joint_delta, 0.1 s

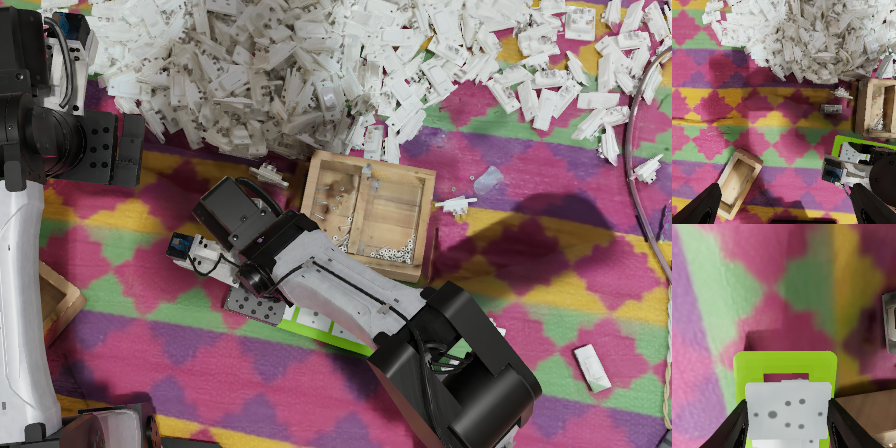R joints 51 102 65 -39 0 -29, 231 88 52, 16 20 -97, 98 -18 12, 55. L joints 13 77 97 -84 5 12, 276 246 306, 44 1 -90, 0 -100 -1, 95. Camera -84 -46 1071, 37 4 -93, 12 -99 0

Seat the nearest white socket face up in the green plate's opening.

R500502499505496503488
